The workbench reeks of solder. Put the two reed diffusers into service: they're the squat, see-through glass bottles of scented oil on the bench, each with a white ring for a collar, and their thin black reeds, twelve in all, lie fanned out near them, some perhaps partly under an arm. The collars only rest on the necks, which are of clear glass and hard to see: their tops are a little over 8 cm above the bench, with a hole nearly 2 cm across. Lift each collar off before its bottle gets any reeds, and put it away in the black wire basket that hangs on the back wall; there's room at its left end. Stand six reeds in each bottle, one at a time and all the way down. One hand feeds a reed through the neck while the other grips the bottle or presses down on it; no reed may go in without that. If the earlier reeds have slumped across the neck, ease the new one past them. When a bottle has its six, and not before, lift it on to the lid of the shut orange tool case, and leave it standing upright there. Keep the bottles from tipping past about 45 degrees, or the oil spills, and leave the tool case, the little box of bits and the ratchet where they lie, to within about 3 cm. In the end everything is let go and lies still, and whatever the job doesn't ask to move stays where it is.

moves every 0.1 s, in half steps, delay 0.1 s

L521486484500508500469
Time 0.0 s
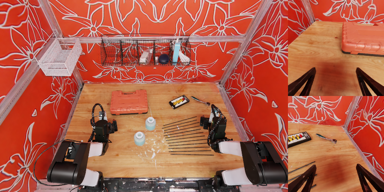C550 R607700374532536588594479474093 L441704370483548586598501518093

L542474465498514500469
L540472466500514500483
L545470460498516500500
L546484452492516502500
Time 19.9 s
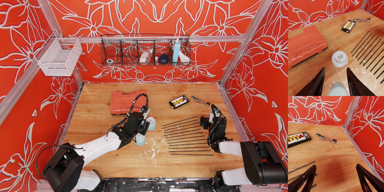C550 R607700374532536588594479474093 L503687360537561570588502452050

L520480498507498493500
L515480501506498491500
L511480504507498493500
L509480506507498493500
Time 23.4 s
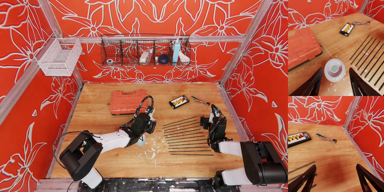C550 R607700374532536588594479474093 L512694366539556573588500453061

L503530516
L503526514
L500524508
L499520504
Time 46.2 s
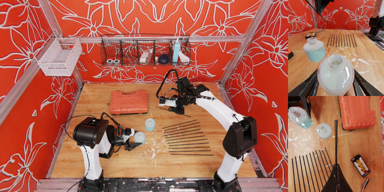C550 R537680372455586524514480597002 L495708342595518523524499403068

R434382487526526560499 L500504498
R434384485526528560499 L500504498
R435386480529528562499 L500504498
R434390474529528562499 L500504498
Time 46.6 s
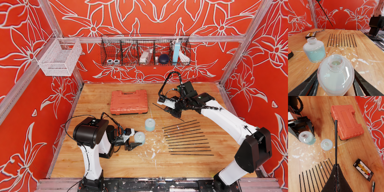C550 R530674367443575535529478593002 L495708342595518523524499403068

R434390476531530561499 L500504498
R434392476531534563499 L500504498
R434392476531536563499 L500504498
R440392473531538565499 L500504498
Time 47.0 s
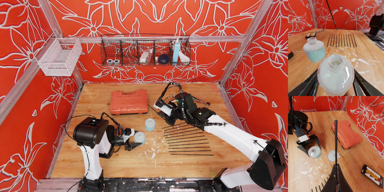C550 R519670357434559546543480588002 L495708342595518523524499403068

R442388473534540567499 L500504498
R449390469534540569499 L500504498
R453388469532542571499 L500504498
R460390471531542571499 L500504498
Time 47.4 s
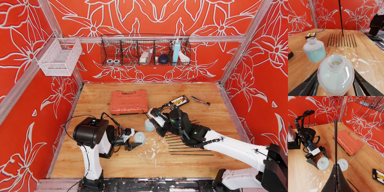C550 R508669347430542558556483581002 L495708342595518523524499403068

R469388476528540570499 L500504498
R481394487525538562499 L500504498
R484414511518532551499 L500504498
R487432527514526542499 L500504498
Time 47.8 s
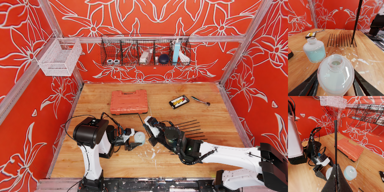C550 R499664339431521569568488572002 L495708342595518523524499403068

R488446531513520536499 L500504498
R487446525511514533499 L500504498
R487444517510510531499 L500504498
R488444513510508529499 L500504498
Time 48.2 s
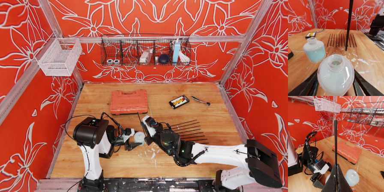C550 R496665342435515575575491566002 L495708342595518523524499403068

R488442513509508527499 L500504498
R486444513509508527499 L500504498
R486442513509506527499 L500504498
R490438510509506525499 L500504498
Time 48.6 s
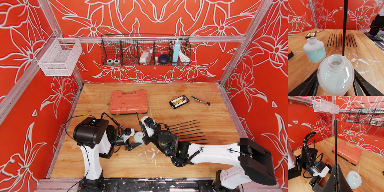C550 R494666343437511577577493564002 L495708342595518523524499403068

R493440507509504523499 L500504498
R495442505508504519499 L500504498
R495442505508502519499 L500504498
R495442505508502519499 L500504498
